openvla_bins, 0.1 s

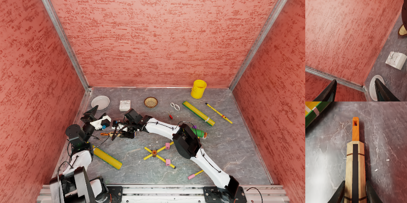R -195 205 949, -71 45 54, -1 -78 63, 28. L -275 51 793, 32 -75 58, 44 66 61, 60. Camera 883, 1 -63 -77

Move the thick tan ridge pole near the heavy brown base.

132 120 123 129 129 130 0 128 128 128 128 128 128 165
